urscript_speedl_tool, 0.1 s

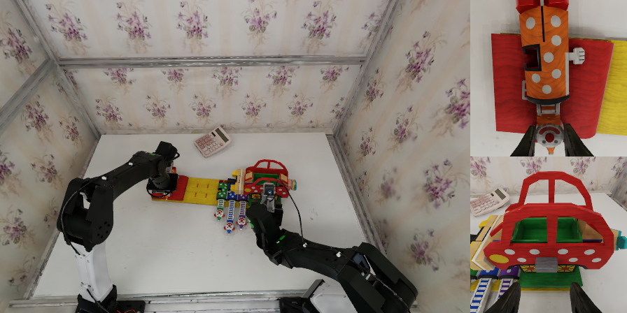R 111 759 443, 9 38 92, 100 0 -9, 52. L -257 829 529, -3 97 23, 100 4 -3, 29. Camera 878, 1 76 65, 100 -1 0

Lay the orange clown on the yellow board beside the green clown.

speedl(in_tool([0.000, 0.000, 0.000, 0.00, 0.00, 0.00]), a=5) # right
rq_move(114) # right
speedl(in_tool([-0.042, 0.139, -0.017, -0.06, -0.03, 0.10]), a=5) # left
rq_move(255) # left
